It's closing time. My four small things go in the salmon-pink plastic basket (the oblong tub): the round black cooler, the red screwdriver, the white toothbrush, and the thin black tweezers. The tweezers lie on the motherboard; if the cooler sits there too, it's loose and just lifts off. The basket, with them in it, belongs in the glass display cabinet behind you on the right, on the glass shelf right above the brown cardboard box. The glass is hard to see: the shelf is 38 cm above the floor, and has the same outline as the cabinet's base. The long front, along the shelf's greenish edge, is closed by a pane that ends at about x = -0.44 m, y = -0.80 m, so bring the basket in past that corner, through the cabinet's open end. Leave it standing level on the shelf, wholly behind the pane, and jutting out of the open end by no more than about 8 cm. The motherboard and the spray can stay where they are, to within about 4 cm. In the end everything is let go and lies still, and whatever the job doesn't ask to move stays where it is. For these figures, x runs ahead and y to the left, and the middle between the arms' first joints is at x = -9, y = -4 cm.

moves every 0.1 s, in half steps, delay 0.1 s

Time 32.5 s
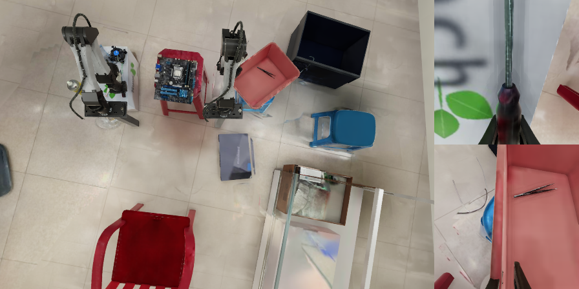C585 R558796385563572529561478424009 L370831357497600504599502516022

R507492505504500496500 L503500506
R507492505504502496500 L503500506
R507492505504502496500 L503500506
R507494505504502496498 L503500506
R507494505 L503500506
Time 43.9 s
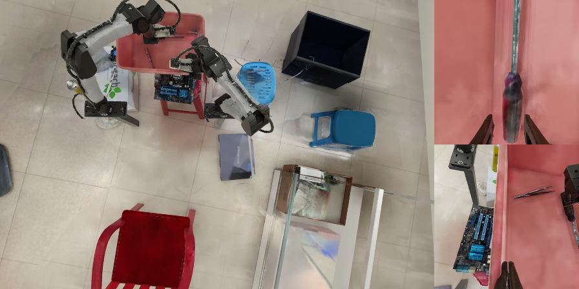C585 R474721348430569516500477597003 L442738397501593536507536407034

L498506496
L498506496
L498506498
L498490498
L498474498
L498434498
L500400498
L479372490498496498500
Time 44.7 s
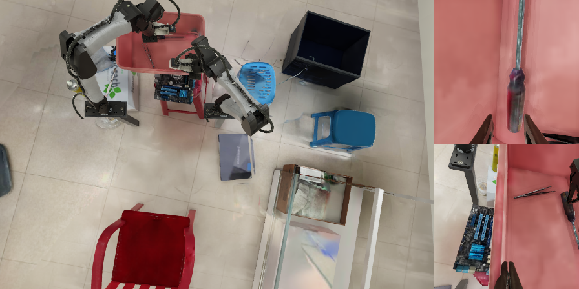C585 R474721348430569516500477597003 L443731397502593537508537407034

L453370477492492501500
L403392462486482500500
L366406456481472494500
L330432454479464488500
L324436453482460480500
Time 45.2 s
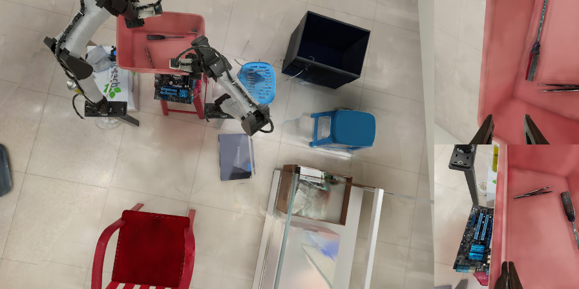C585 R474721348430569516500477597003 L431704396504592540519538410034

L328468450479460476500
L334504452475460477500
L353560458469460477500
L371596464467462477500
L396624469469466477500
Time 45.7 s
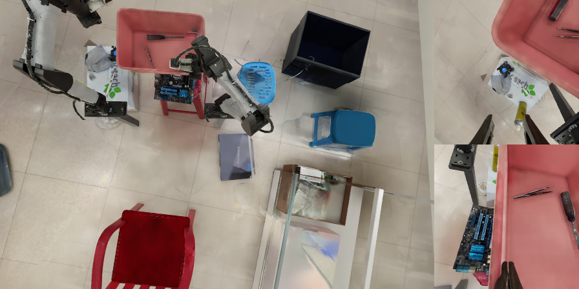C585 R474721348430569516500477597003 L392701388503595532555525420034

L411630481475466477500
L424638488482468480500
L433642493486470481500
L443648496491472487500
L447650498493474491500
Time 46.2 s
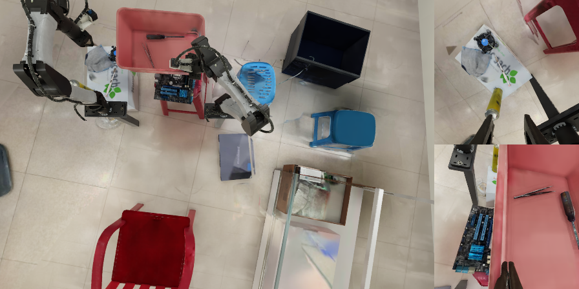C585 R474721348430569517500477597003 L370731379505599511577503437034

L452656499495474494500
L452662499494474499500
L452668499494472501500
L449670497494472505500
L445670496497472508500
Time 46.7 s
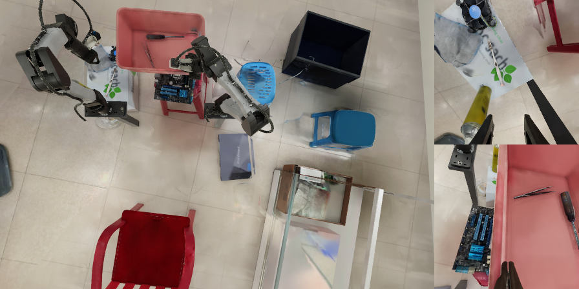C585 R474721348430569517500477597003 L361764373505600502588496452034

L445670494499472510500
L447664496503474510500
L447660496505476510500
L458636505509484507500
L467616510511490505500
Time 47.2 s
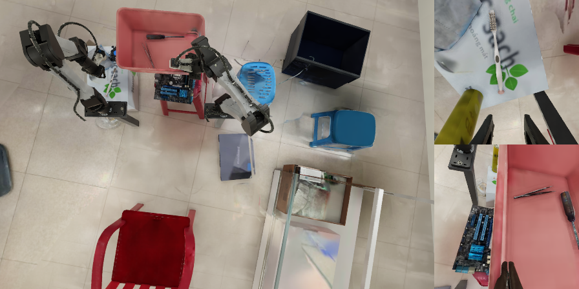C585 R474721348430569517500477597003 L353797366502600494595496468034

L477580515510494503500
L487558511508498503500
L493532507
L496520502
L501514494
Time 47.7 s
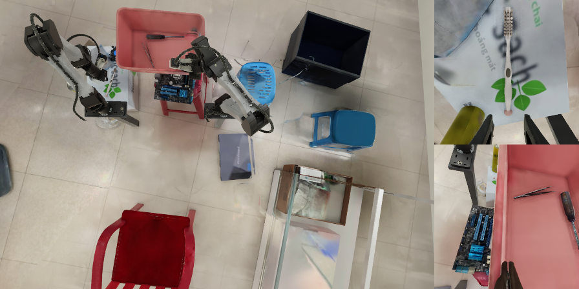C585 R474721348430569517500477597003 L349810369499600501596502471034

L505512487494500497500
L506514483493500495500
L506514481491500495500
L506510483493500495500
L503506490
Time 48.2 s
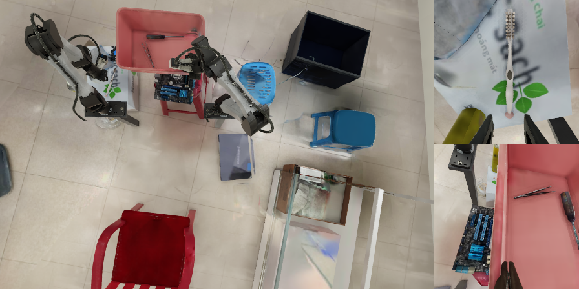C585 R474721348430569517500477597003 L349811369499600500596502471034

L501502494
L504502496
L504500496
L504500498
hold
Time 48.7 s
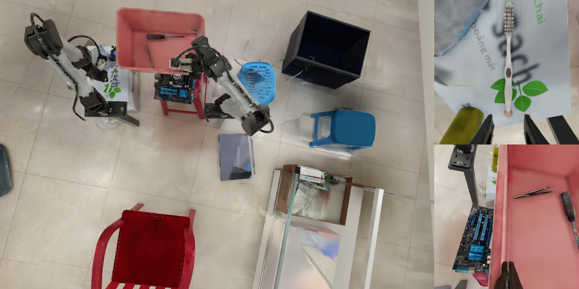C585 R474721348430569517500477597003 L349811368499600499596500471034

hold
hold
hold
hold
L498524502
L498548502
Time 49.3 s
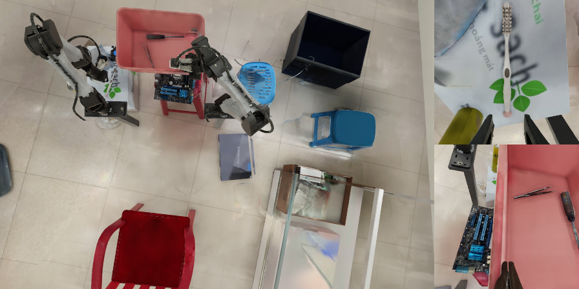C585 R474721348430569517500477597003 L349812368500600499596499471034

L496558504
L495552511
L490538519509502505500
L490530521509502505500
L492528517506500503500
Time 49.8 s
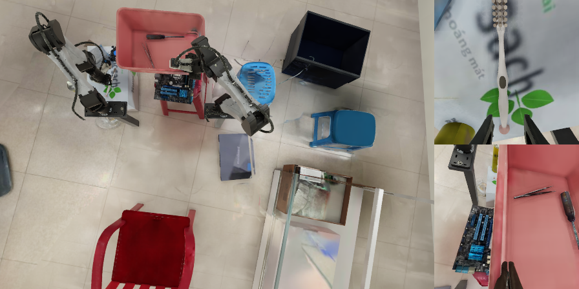C585 R474721348430569517500477597003 L350822366502600496596497471034

L494528515506500503500
L495530513
L495530509
L495526509
L495520511
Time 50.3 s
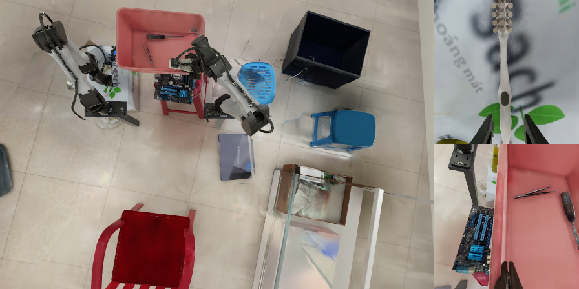C585 R474721348430569517500477597003 L350828367501600497596498471034

L495514511
L495510509
L497506506
L497504506
L498502504502500502466
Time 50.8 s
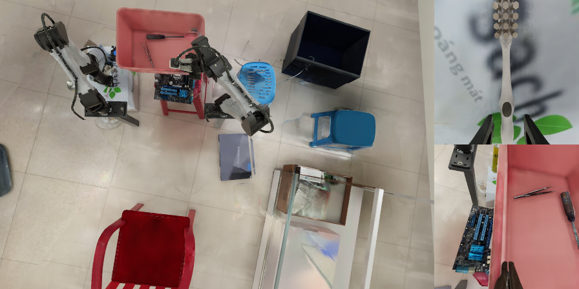C585 R474721348430569517500477597003 L349830367501600498596499471034

L498502504502500502465
L498502502500500502487
L498502502500500502490
L498500502500500502490
L498500502500500502490
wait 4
L498482500
L498466500
L498424500
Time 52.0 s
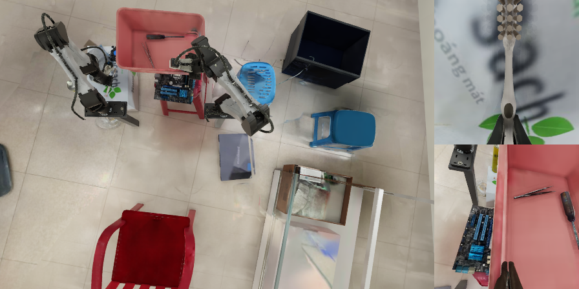C585 R474721348430569517500477597003 L349830368500600499596499471011

L496386504
L509348511
L523330512500500500490
L547324503500502498490
L562326493497502494490
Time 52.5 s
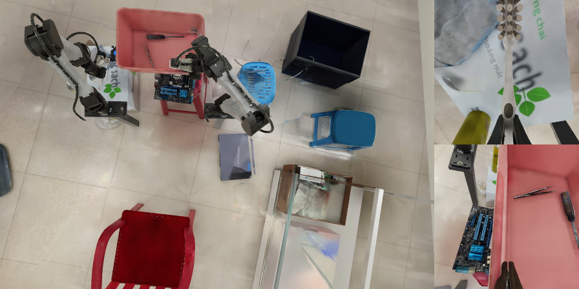C585 R474721348430569517500477597003 L349805374497600506595505470011

L565330485497502494490
L562332481499502494490
L557328490504504496490
L553326492508504495490
L554324494510506497490
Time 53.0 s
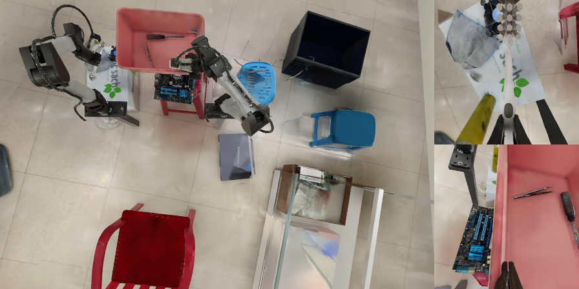C585 R474721348430569517500477597003 L359769379496599516593510465011

L553326490512506497490
L555326488514508498490
L555326488516510500490
L563328487516514502490
L567332489517518506490
